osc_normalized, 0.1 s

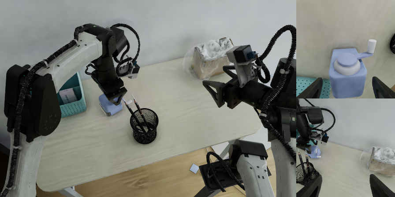R 204 -268 253, 85 40 -34, 42 -91 -1, 78. L 330 24 81, -10 0 -100, -93 -36 9, 79. Camera -122 2 740, 52 -13 -84, -23 -97 0

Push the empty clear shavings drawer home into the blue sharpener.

[0.000, 0.000, 0.000, 0.000, 0.000, 0.000, -0.65, -0.017, 0.043, 0.074, -0.114, -0.087, 0.031, -0.69]
